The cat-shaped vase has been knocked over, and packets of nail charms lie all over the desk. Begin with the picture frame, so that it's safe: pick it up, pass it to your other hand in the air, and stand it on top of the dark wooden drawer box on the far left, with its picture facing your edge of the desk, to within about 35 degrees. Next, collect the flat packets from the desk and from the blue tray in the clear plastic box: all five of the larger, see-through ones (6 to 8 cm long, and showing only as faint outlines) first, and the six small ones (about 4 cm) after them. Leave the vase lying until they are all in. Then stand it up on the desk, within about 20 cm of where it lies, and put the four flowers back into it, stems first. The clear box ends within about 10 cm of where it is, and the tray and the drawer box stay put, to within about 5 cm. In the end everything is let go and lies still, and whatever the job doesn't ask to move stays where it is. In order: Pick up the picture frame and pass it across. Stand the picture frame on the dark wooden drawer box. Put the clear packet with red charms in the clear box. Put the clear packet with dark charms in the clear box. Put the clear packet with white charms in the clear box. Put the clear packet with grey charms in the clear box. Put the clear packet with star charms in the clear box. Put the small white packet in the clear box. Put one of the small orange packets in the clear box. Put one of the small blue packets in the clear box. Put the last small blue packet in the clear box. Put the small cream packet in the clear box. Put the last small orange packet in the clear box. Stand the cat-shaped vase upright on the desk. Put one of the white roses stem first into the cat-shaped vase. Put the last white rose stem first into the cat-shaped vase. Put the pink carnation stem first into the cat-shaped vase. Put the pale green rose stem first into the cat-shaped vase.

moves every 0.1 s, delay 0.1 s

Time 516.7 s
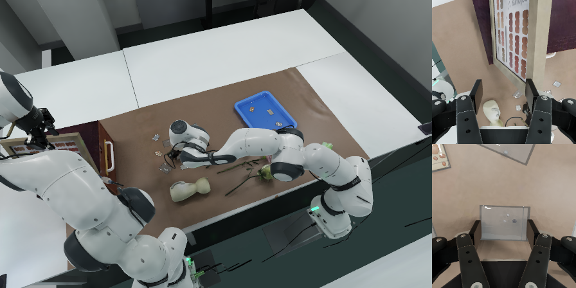C559 R446787405486598514572500569060e568699361 L358673356500600500491500600055e436649281

R504424502500495499490
R508420504500491498490
R517438513498475497490
R525456522497462495490
R532477529495451494490
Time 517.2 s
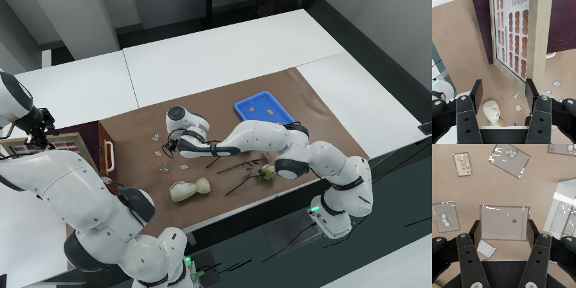C559 R448764407486598513561498579060e571692362 L358673356500600500491500600055e436649281

R536490533495447493490
R537497531496445493490
R537499528497444493490
R535500524498444493490
R534501523499445492490
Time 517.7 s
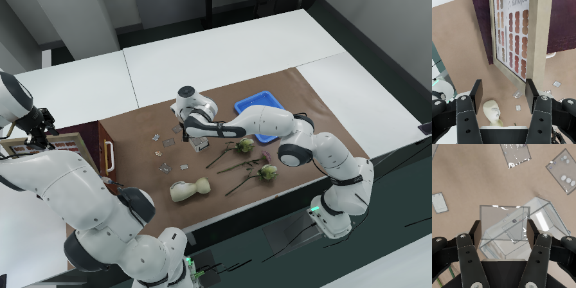C559 R460762420491600501494499600059e576690372 L358673356500600500491500600055e436649281

R527500520501455493490
R521499519502464495490
R512498515503478497490
R506497510503488498490
R503497508503495498490
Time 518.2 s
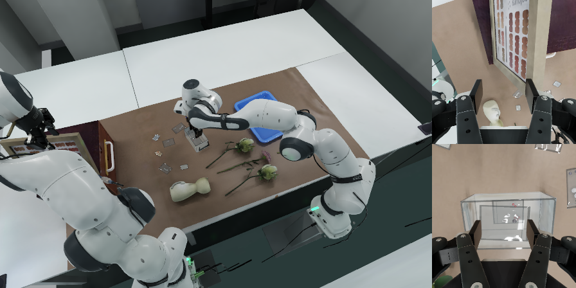C559 R468764426497600496447502585059e578690376 L358673356500600500491500600055e436649281

R502497506503498498490
R502497507503499498490
R503496507503500498490
R502497506
R501498505
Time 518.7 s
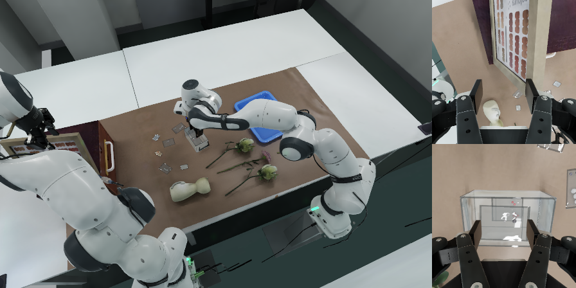C559 R469763426498600497443501582059e578690376 L358673356500600500491500600055e436649281

R500499503
hold
hold
hold
hold
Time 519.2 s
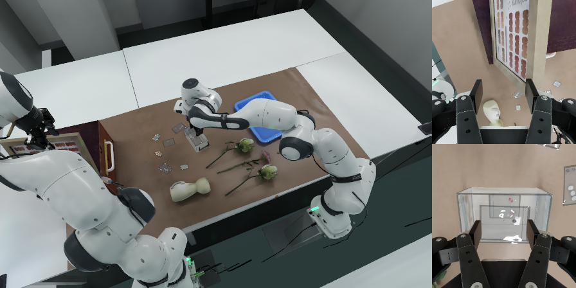C559 R469763428498600498444501583059e578691377 L358673356500600500491500600055e436649281

hold
hold
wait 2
R500510500
R501520500
R501534499
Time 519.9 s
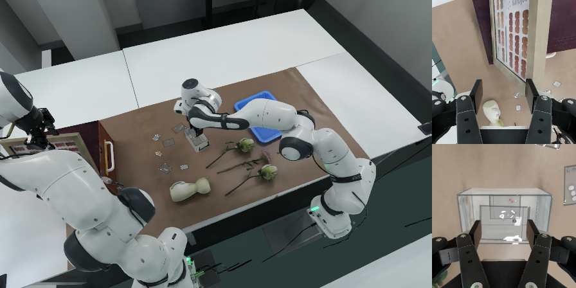C559 R469764428499600498445501583059e578692377 L358673356500600500491500600055e436649281

R500545500
R501546500
R502542500
R502527501 L513501504500503500500
R503513502 L526501508500506500500
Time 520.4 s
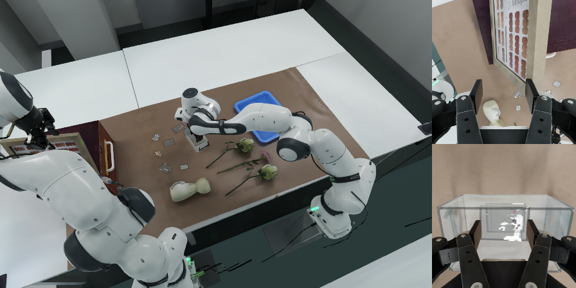C559 R468778427499600497444502583059e577695378 L358673356500600500491500600055e437649281

R503503502 L549501515500511500500
R503499502 L566500520499515501500
R503499502501500501514 L578501522499518501500
R503499502501500501510 L582502522500519502500
R505485502501500500510 L580511521500524502500
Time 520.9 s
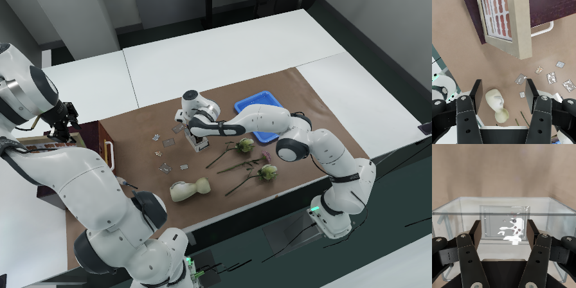C559 R468780427499600498444501583064e577696378 L378672364502600499505501600055e445648279

R506471501 L577519521500528501500
R507450500 L569535520500535501508
R509435499 L563547519500540501508
R529438504499504499500 L551562517500545500515
R547447508499508499500 L542571514501548500507
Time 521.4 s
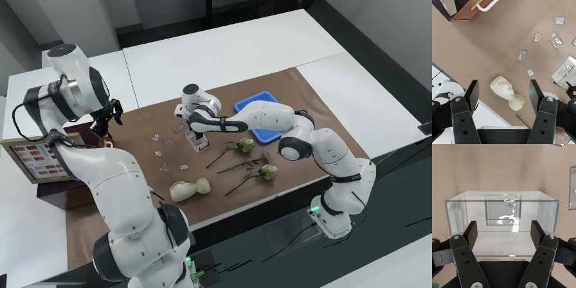C559 R469768428498600499445499583069e579691377 L407682374501600499544501590063e457647273

R571467512498512498500 L533578511501550500514
R589482512497514498500 L529580509501551500507
R598491510497516499500 L527580508501552500514
R602494506497517500500 L526578508501552500506
R602494503497518500500 L524577508502551500509
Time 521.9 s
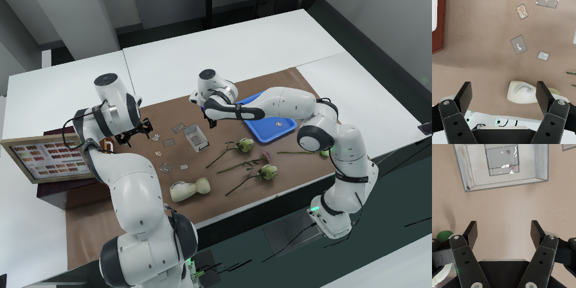C559 R491756438500600502457498590069e593672376 L419713379500600498589500545081e462647269

R601493502497518501500 L523577509502551500500
R597493502497518502500 L521578510501550499500
R595494504497518502500 L519579511501550499500
R593496505497519503500 L518581514500549499500
R590497506498519503500 L516583516500549499500
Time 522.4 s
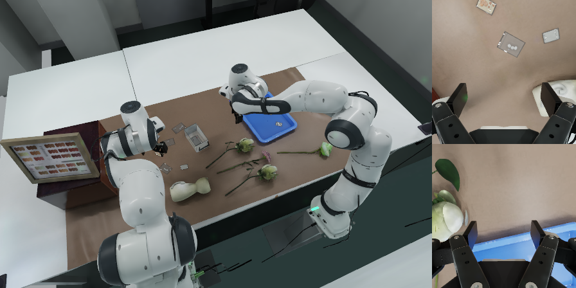C559 R527754446503600502477499597069e612656369 L426744380500600500599500484087e461647269

R588498507498519504494 L513578516499540500500
R586499508498518504494 L509572516499531500500
R585499508498518504492 L506566515499520500500
R584499509499518504500 L504562515500514500500
R582499510499518505495 L504551514500509500500
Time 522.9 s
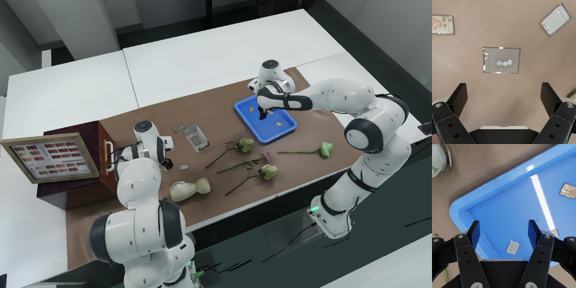C559 R562756453505600501499499600062e626649362 L429772380500600500586499448087e453647279

R580499511499517505500 L504542514500507500500
R566498508499514505500 L504530514500505501500
R551498506500511505500 L503521514500504501500
R527496502500506505500 L504512514500503501500
R509496499500502505500 L504506514
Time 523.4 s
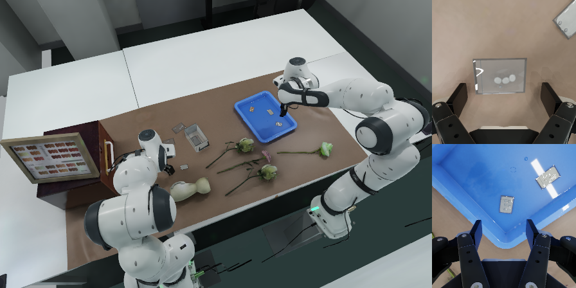C559 R590757459505600500519499598058e634647358 L429786380501600499583498444087e446649288

R499495497500500504500 L504502514
R496494498500500504500 L504501514
R496494498500500504500 L504501514
R496494498500500504500 L504501514
R496494498499500504500 L503502512
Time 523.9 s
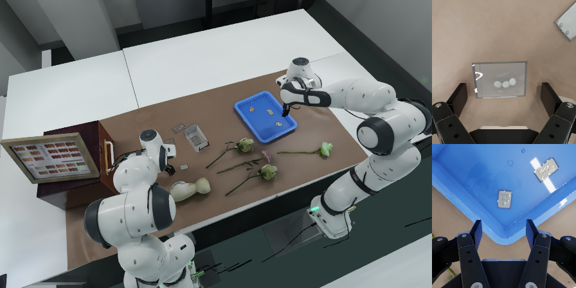C559 R592757459504600500521499598058e635646357 L430787381500600499582500443087e446650289

R497496498499499503500 L500502509
R499498498 L499502504
R501500499
R502501499
R502501500 L500498497
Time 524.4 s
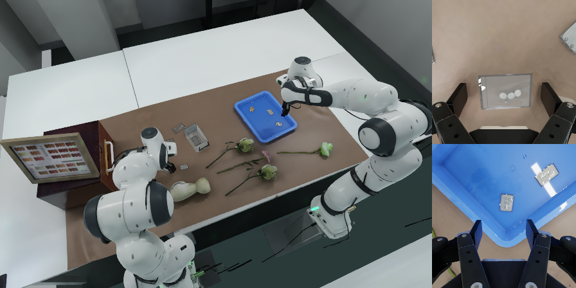C559 R591756458501600500520500598058e635646356 L430788385500600500582499443087e444651292

R502500500 L500498497
L500498497
L500498497
L500498497
L500498497
L500498497
L500498497
L500498497
L500498497
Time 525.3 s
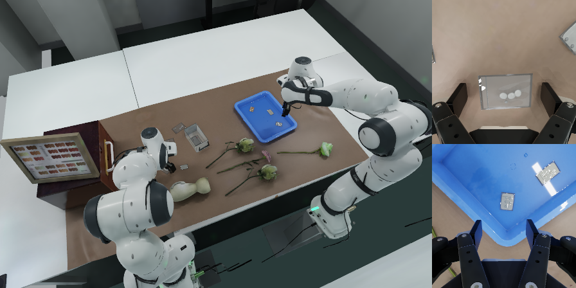C559 R592756458501600499520500598058e635646356 L430788384500600499582499443087e444651292

L500498498
L500498499
hold
hold
hold
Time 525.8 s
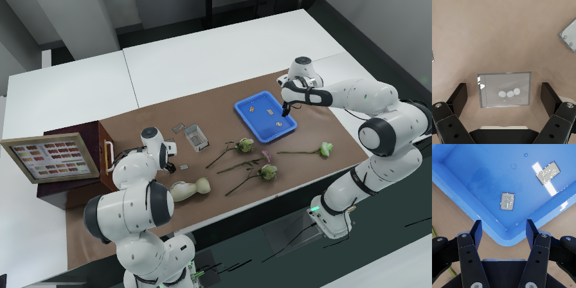C559 R592756458501600499520501598058e635646356 L430787384500600499582499443087e444651292

hold
hold
hold
hold
hold
hold
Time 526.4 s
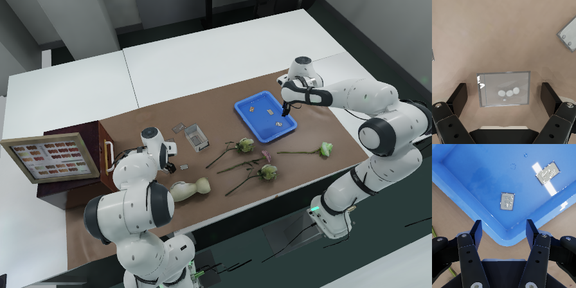C559 R592756458501600499520500598058e635646356 L430787384500600499582499443087e445651291

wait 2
L499500501501500500460
L500500501501500500460
L500500501501500500461
L502503499500501500476
L503506498499501499487
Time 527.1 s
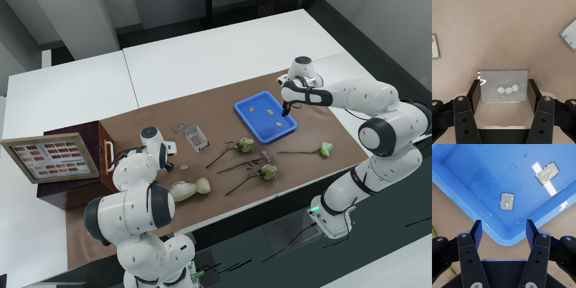C559 R592756458501600499520500598058e635646356 L430786384499600500582501443059e445650290

L502506498499500499488
L502506498499500499488
L502506498
L502506498
L502506498
L502506498
L502506498
L502506498
L502506498
L502506498
L502506498
L502506498
L502506498
L502506498
L502506498
L502506498
L502506498
L502506498
L502506498
L502491498
L502477498
L505457502499501499490
L508437508500502499490
L520429526501506500490
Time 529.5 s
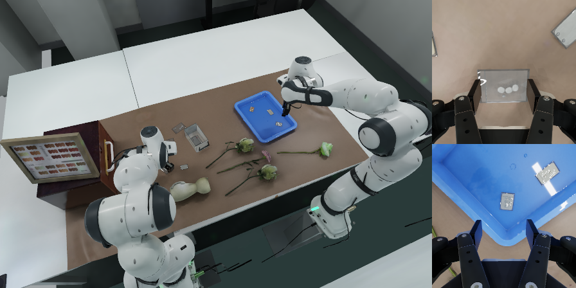C559 R592756458501600499520500598058e635646356 L431783383500600498582499443057e447650289

L533429540501509500490
L550446555501513499490
L559463565500515498490
L562481572499516497490
L560494577498516498490
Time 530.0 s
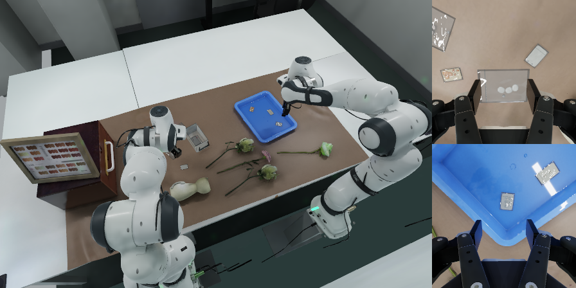C559 R592756458501600499520500598058e635646356 L445762396498600501573502432057e451649286

L558504581498515498490
L557510582497514498490
L547511572497511498490
L537509562498508498490
L520505544498503499490
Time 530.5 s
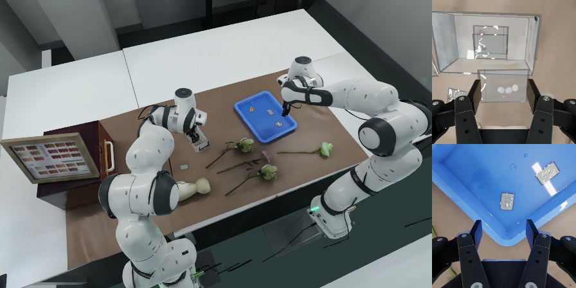C559 R592756458501600499520500598058e635646356 L467762419499600501557501418057e446657305

L507501529
L499497518
L496495513
L495495510
L497496509
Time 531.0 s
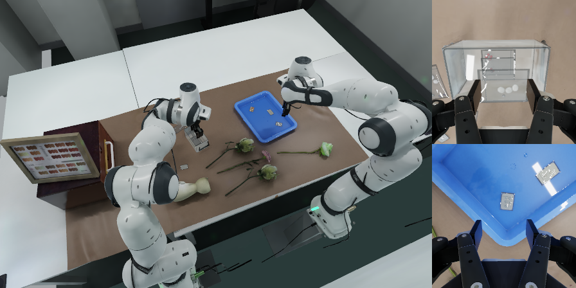C559 R592756458501600499520501598058e635646356 L470763426501600499554499416057e445662314

L499500508
L500502505
L500503503
L500502501
hold
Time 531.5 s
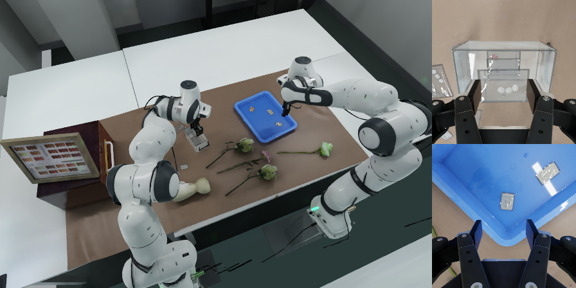C559 R592756458501600499520501598058e635646356 L470763428500600499556499417057e445664316

L499498499
L499498498
L499498498
L499498498
L499498498
L499498498
L499498498
L499498498
L499508498
L499517498
L499531498
L500542499
L502546501
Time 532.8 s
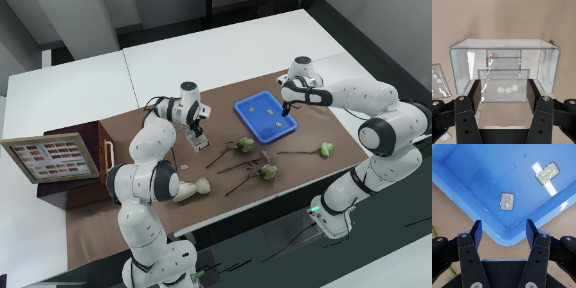C559 R591756458501600499520501598058e635646356 L469766428499600498555499417057e445664317

L503544502
L504532503
L503520504
L503510504
L503506504
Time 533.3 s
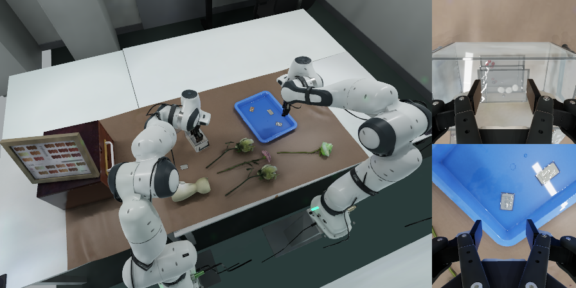C559 R591756458501600499520501598058e635646356 L469777427499600498555498417057e444667320

L503505504502500499514
L503505504502500499510
L502505502501500499510
L501505501
L501504500
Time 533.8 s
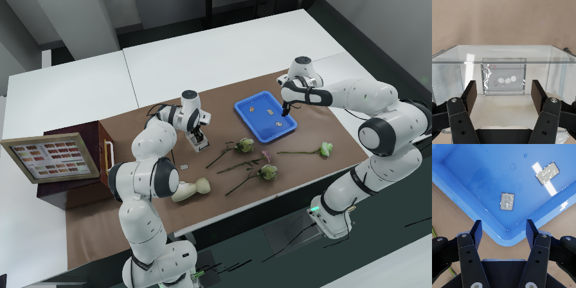C559 R591756458501600499520501598058e635646356 L469778428500600499555499417067e444667320

L500503501
hold
hold
hold
hold
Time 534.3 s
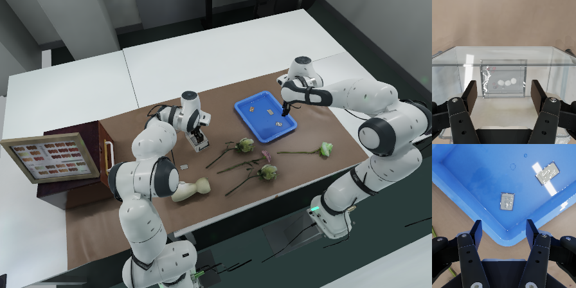C559 R591756458501600499520501598058e635646356 L469779428500600499555499417067e444667320

hold
L500485500
L500471500
L498451500500498500500
L497434497499496500500
L482437493499480500506
L467446489499465499506
L453467487499452498516
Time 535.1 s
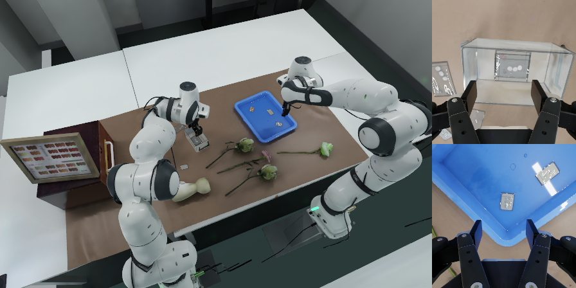C559 R591756458501600499520501598058e635646356 L466764430498600501564502423070e444665317

L444483486498445497510
L441496485498442497513
L443502483498441496500
L446508483499441496500
L449512484499442497500
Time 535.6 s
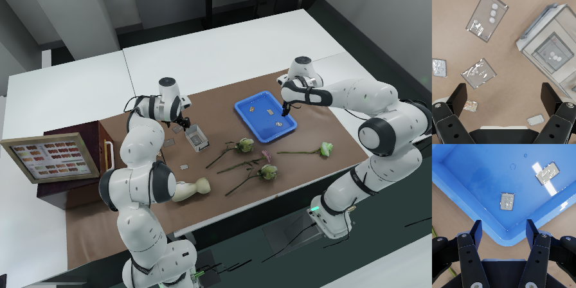C559 R591756458501600499520501598058e635646356 L443759429497600500599503484087e442662313

L461526485500453497500
L473538487500464497500
L490551490500479496500
L501560493500489496500
L506554496500495496500
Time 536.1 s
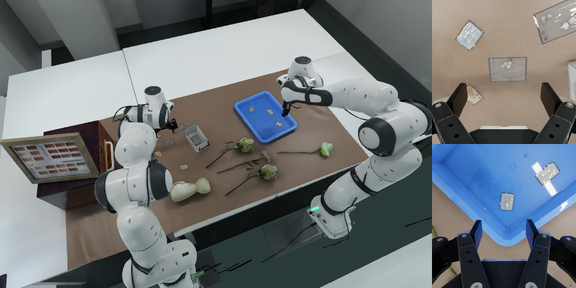C559 R591756458501600499520501598058e635646356 L428771426497600499594503534087e439663314

L506545497500497497500
L504531498
L503520498
L502510498
L502504497
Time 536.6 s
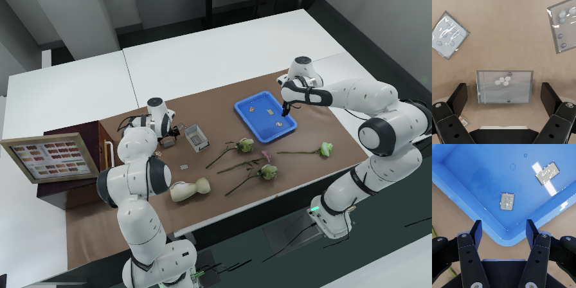C559 R591756458501600499520501598058e635646356 L429786425499600500593501537087e437667319

L501501497
L501500497
L501500497
L501500497
L501500497
L501500497
L501499498
L501498498
L501498499
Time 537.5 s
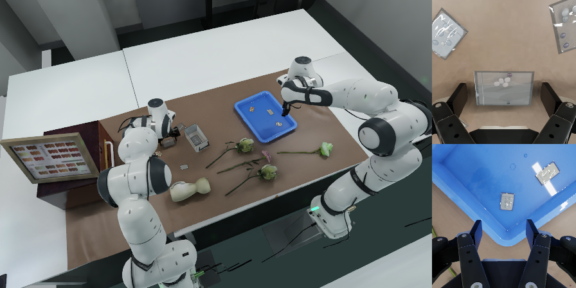C559 R591756458501600499520501598058e635646356 L430788425499600499593501537087e437668319

L501498499
L501498499
L500498499500500499460
L500498499500500499460
L500498498500500499461
L501498498499500499476
L501500498499500499481
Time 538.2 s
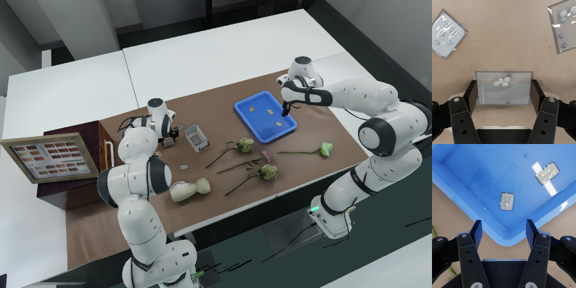C559 R591756458501600499520501598058e635646356 L430787425499600500593501537064e437667319

L501501499499501499482
L500500499499501500482
hold
hold
hold
hold
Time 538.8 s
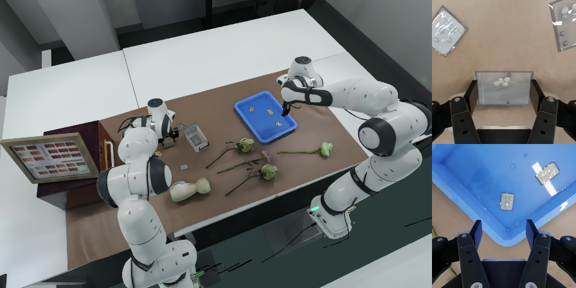C559 R591756458501600499520501598058e635646356 L430787424500600499593500538064e437667318

L500486501
L500471501
L502451502500502500490
L504436503501503499490
L520435504501518499490
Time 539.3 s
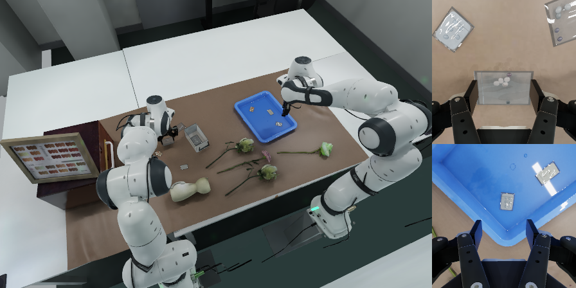C559 R591756458501600499520501598058e635646356 L429782424500600498593501537064e438666317

L534440504501531499490
L549459505500545499490
L557475506500552499490
L559490507500557499490
L558498509500559500490
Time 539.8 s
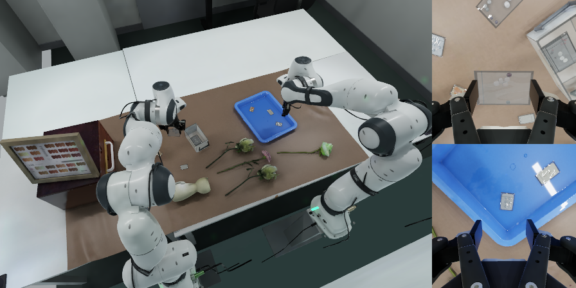C559 R591756458501600499520501598058e635646356 L445760425501600499599499489064e443660310

L556503510500558501490
L553507512501558501490
L543509514501548501490
L534510515501539501490
L517509515501523501490
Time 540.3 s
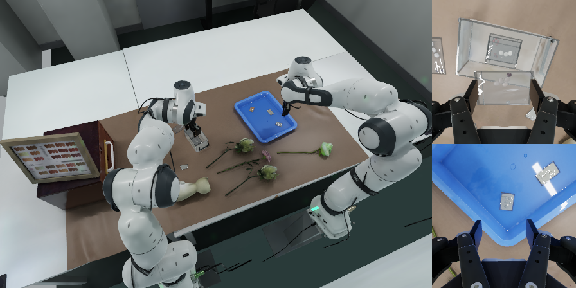C559 R591756458501600499520501598058e635646356 L467760424501600499568498426064e446660311

L506507515501513501490
L499505515501505501490
L497503514501503502490
L497503513
L498503513
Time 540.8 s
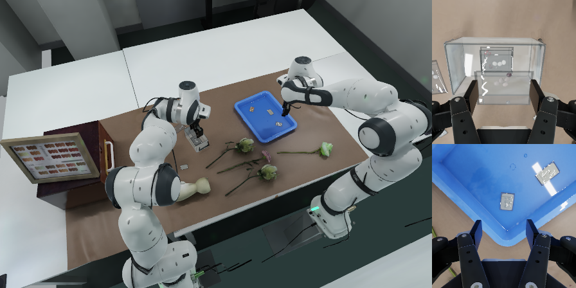C559 R591756458501600499520501598058e635646356 L470761425501600499556498417064e446661313

L500503511
L501503508
L501502505
L500501502
hold
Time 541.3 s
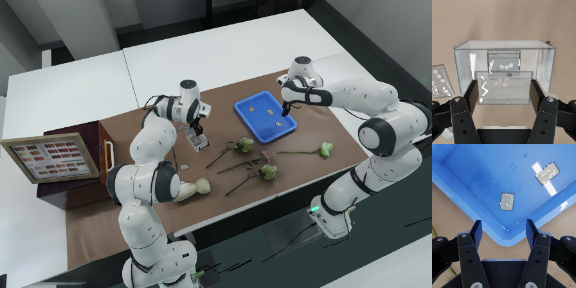C559 R591756458501600499520501598058e635646356 L470762428500600499554499416064e446663315

L499498498
L499498497
L499498497
L499498497
L499498497
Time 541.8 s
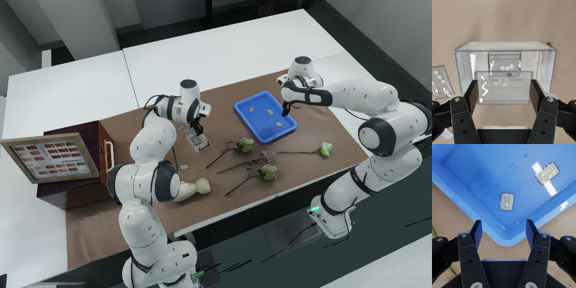C559 R591756458501600499520501598058e635646356 L470762429500600499555499416064e445664316

L498498497
L498498497
L498498497
L499499497
L499499497
L500500497
